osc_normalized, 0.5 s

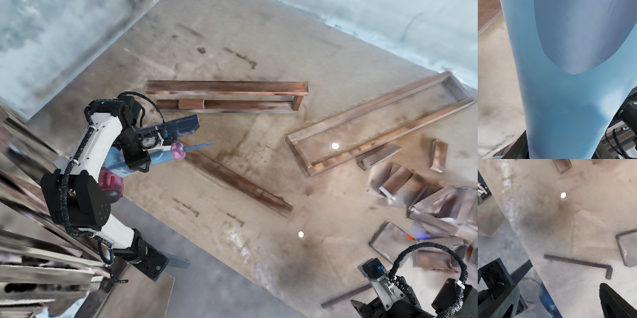R 246 -284 263, 16 36 -92, 89 -46 -3, 78. L 235 431 147, -12 -15 -98, -53 -82 19, 44. Camera 119 -9 955, 34 21 -92, 54 -84 0

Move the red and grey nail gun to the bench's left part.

[0.000, 0.000, 0.000, 0.000, 0.000, 0.000, -0.70, -0.164, 0.349, -0.009, 0.002, -0.004, 0.263, 1.00]
